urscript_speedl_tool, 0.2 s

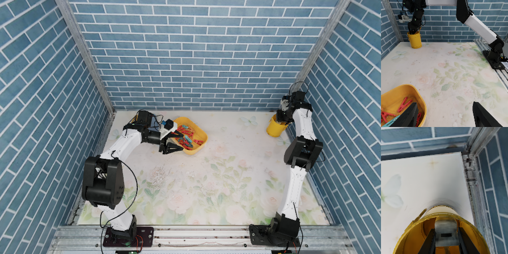R 550 776 723, 10 85 51, 99 -4 -13, 29. L -32 655 463, 96 26 0, 0 -3 -100, 69. Camera 881, 1 77 64, 100 -2 0

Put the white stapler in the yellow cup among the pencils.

speedl(in_tool([-0.001, 0.000, -0.003, 0.00, 0.02, 0.01]), a=5) # right
rq_move(255) # right
speedl(in_tool([0.000, 0.000, 0.000, 0.00, 0.00, 0.00]), a=5) # left
rq_move(62) # left
